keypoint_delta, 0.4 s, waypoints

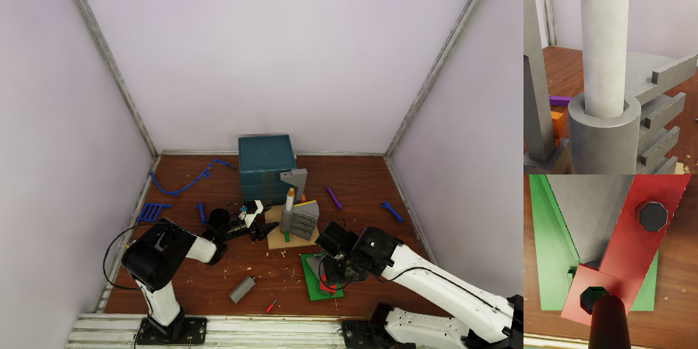R 218 725 236, 0 99 15, 99 -1 12, 44. L 34 725 423, 93 3 36, 36 -1 -93, 63. Camera 874, 0 77 64, 100 0 0

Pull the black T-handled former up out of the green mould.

R626469512542500488455502480 L500500500502500496498500504
